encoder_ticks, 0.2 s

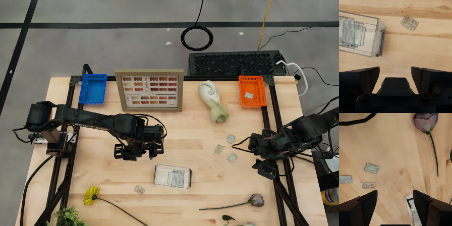R joints 24 46 45 -68 -1 45, -71 -308 165, -15 31 -94, -92 30 24, 49. L joints 0 104 76 -56 12 -97, -52 109 107, -23 -10 -97, -9 99 -8, 53. Camera -275 -10 1047, 40 2 -91, 1 -100 -1
2326,2574,2566,1273,2037,2557,49,2052,3228,2908,1413,2189,950,53

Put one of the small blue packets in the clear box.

2326,2574,2566,1273,2037,2557,48,2062,3207,2866,1425,2191,943,53
